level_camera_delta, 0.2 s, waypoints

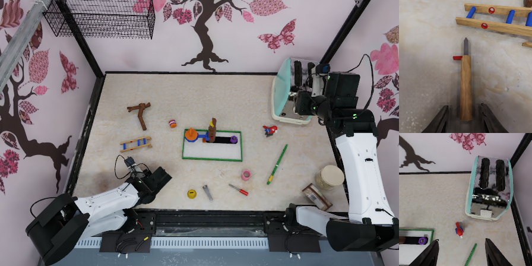R 345 590 459, 0 65 76, 100 1 -1, 56. L -247 902 300, -40 70 58, 83 1 56, 40. Camera 918, 0 87 49, 100 0 0

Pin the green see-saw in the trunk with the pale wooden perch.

R500500500500500500501 L500500500500500500495
